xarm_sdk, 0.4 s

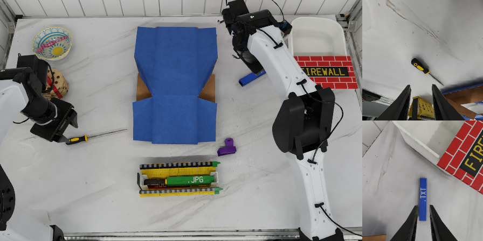R 516 -225 78, 26 -42 -87, -84 -54 1, 24. L 302 301 71, -3 -20 -98, 90 -43 6, 41. Camera -7 6 846, 40 0 -91, -1 -100 0
right.set_servo_cartesian([515.7, -225.4, 77.9, 179.3, -29.6, -57.2])
right.set_gripper_position(223)
left.set_servo_cartesian([302.5, 300.8, 71.4, 176.7, 11.0, 63.9])
left.set_gripper_position(373)

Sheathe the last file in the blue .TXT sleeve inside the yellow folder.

right.set_servo_cartesian([515.7, -225.3, 78.0, 179.4, -29.6, -57.2])
right.set_gripper_position(227)
left.set_servo_cartesian([302.2, 303.2, 76.5, 159.8, 10.2, 21.0])
left.set_gripper_position(381)
